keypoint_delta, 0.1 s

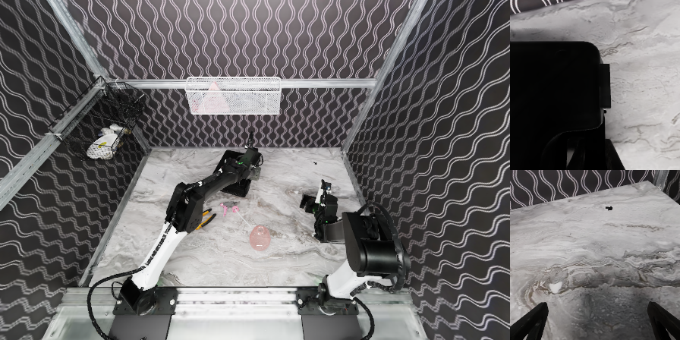R 269 746 443, 7 47 88, 98 13 -15, 93. L -13 757 597, 18 78 60, 96 1 -29, 17. Camera 799, 0 78 63, 100 0 0

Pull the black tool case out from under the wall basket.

L539503478504500494531500493
